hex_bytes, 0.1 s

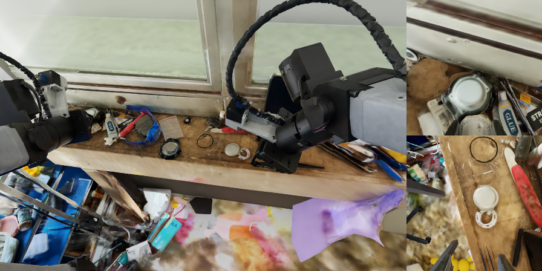R 70 478 225, -43 89 14, 42 6 90, 43. L -319 489 329, -1 72 69, 99 -9 11, 31. Camera 536, -8 87 49, 100 9 0

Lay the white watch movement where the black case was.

81C8188467FF8097FE8737C47D38327C57D87E9B8B
